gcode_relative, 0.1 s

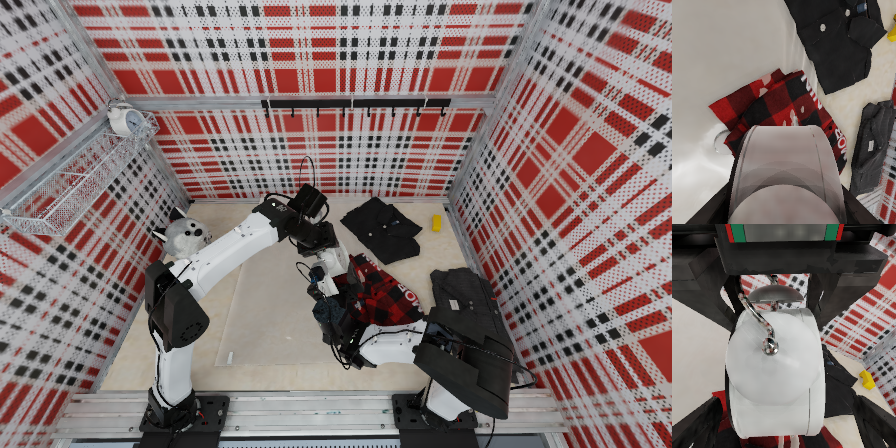R 309 -68 168, 99 -2 -11, 3 -88 47, 93. L 377 -45 187, 24 -44 -86, 5 -88 46, 57. Camera -48 -67 793, 65 0 -76, -1 -100 -1

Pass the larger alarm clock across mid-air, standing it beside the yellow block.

T1 G91 G1 X4.2 Y0.5 Z-0.6 A0.1 B0.0 C0.1 S93.0
T2 G91 G1 X0.0 Y0.0 Z0.0 A0.0 B0.0 C0.0 S16.4
